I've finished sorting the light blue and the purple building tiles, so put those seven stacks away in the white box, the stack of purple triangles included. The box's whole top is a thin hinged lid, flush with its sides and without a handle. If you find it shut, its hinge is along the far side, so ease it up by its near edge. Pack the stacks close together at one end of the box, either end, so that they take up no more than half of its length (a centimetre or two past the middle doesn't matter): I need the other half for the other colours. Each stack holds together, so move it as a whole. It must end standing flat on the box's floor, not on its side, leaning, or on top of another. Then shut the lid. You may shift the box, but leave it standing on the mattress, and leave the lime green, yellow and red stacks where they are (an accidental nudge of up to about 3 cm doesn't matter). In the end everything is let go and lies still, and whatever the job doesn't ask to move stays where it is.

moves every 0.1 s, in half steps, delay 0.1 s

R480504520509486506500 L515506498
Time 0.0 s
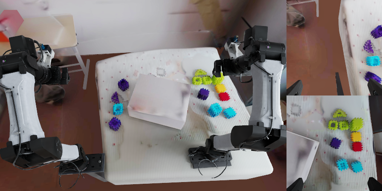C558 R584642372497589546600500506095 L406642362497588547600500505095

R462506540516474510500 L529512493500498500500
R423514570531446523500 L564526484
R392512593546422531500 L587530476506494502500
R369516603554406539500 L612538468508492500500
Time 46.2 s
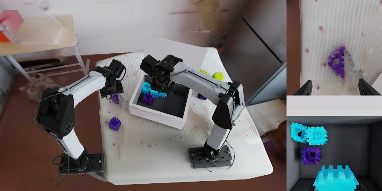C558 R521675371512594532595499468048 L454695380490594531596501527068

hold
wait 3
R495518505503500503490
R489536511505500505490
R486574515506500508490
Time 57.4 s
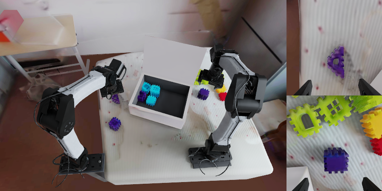C558 R585694389504600508592499462079 L454694380490595531596501527068

hold
hold
L502514509
L503528519505498497500
L504558530505496497500
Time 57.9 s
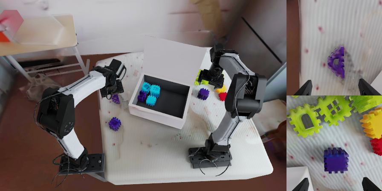C558 R585694389504600508592499462079 L454695381491594533596500528068

L505586536505496497500
L505596528
L503594519498498499500
L502570509498498501500
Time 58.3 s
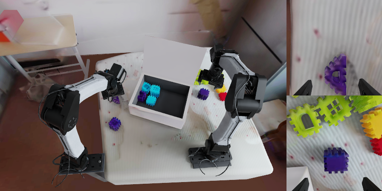C558 R585694389504600508592499462079 L453707383490594532596500529068

L501552502496500501500
L501536498
L501528496
L501524498
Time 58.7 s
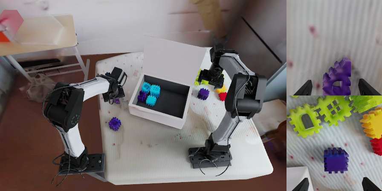C558 R585694389504600508592499462079 L453711384490594533596499529068

L501524496493500502500
L499524496493500502500
L499524496493500502500
L501518496
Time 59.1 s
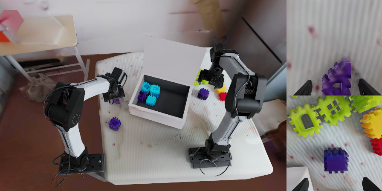C558 R585694389504600508592499462079 L453713383490594532596501529068

L501508498
hold
hold
hold
L502500501501500498460
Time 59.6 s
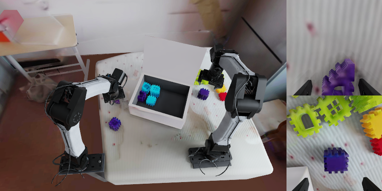C558 R585694389504600508592499462079 L453714383489595531596501529068

L502500501501500498460
L502500501500500500479
L502500501500500500488
L502500501500500500488
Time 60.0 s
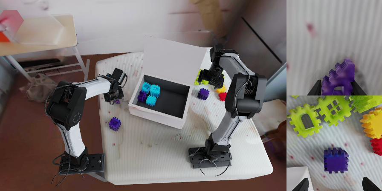C558 R585694389504600508592499462079 L453714383489595531596501529041

L502500501500500500488
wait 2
L498480493496500501490
L495460486493500502490
L494414478491500504490
L495370474489502503490
L506334477493504502490
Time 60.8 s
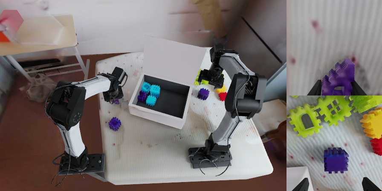C558 R585694389504600508592499462079 L452708382487596525595505530041

L519318476498506501490
L544352475500514500490
L566390470500520500490
L603436464500530500490
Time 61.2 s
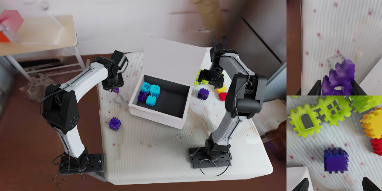C558 R585694389504600508592499462079 L459683383490595530597502525041

L634460466502536501490
L657484464499542502490
L666494462499546504490
L662492461498548506490
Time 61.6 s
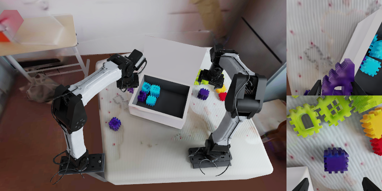C558 R585694389504600508592499462079 L485679378498595532600501503041

L658486460498548506490
L648486459498548506490
L636490456496548507490
L609492465498538506490
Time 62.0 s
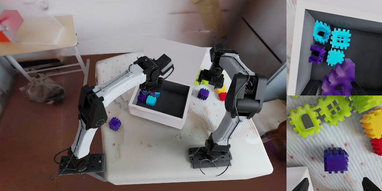C558 R585694389504600508592499462079 L512678374506594533598501479041

L589490478500528500490
L542492482499516502490
L514492485499510504490
L496494484497508505490
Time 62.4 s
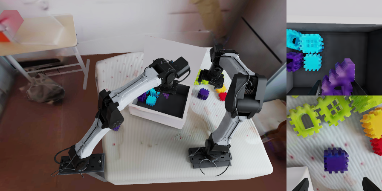C558 R585694389504600508592499462079 L524678372510594533595501470041

L496492491499506504490
L500494494499506502490
L502496494
L503496497
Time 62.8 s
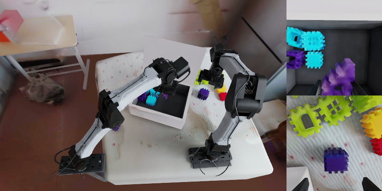C558 R585694389504600508592499462079 L523677371509594532595502469041

L503496497
L503498497
hold
hold
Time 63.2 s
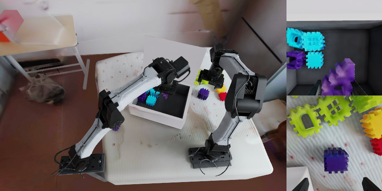C558 R585694389504600508592499462079 L523677371509594533595502467041

L511516507501500496490
L521532516504500493490
L530562527506500491490
L536576537510500486490
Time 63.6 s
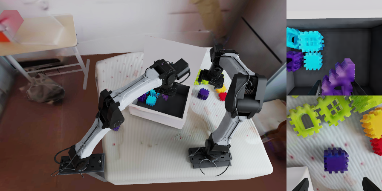C558 R585694389504600508592499462079 L524685372507595531594503467041

L530570535510500486490
L523558529510500486490
L522544525510500484490
L517544521510498486490
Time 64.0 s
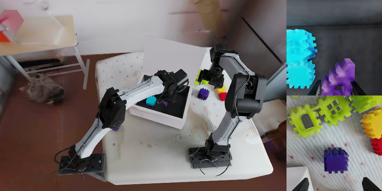C558 R585694389504600508592499462079 L526702373507595531594504466041

L512538518508498488490
L510528517508498488490
L504522518507498489490
L498518516506498491490
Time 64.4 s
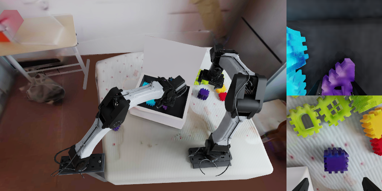C558 R585694389504600508592499462079 L526711373509595531594503465041

L482504522504498493490
L468490527504500493490
L455492527503498497490
L442496530502494501490
